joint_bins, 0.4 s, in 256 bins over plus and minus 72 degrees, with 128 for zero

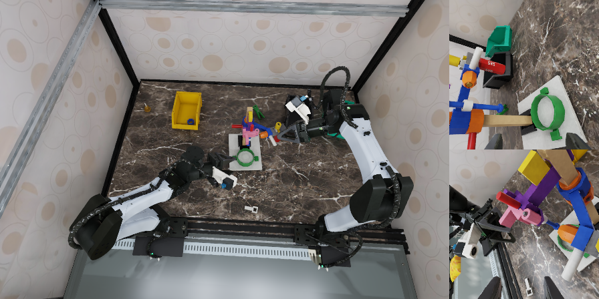R joints 8 88 82 -69 -60 -26, 281 -121 270, 1 87 -48, 66 -37 -65, 36. L joints -41 60 23 11 24 72, 209 46 157, 38 -83 -41, -59 12 -80, 54. Camera -156 48 978, 46 3 -89, 5 -100 0

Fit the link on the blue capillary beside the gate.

128 128 128 128 128 128 99 119 135 133 113 126 110 149
